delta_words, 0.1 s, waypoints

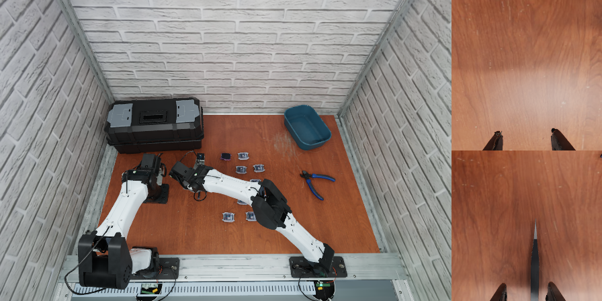R -103 942 478, -5 86 51, 99 10 -6, 36. L -239 889 378, -1 98 19, 100 2 -3, 39. Camera 987, 1 83 56, 100 -1 0

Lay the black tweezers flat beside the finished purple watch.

R right 3 down 2 near 1 tipaway 0 open 1 L up 1 tipaway 0 open 1
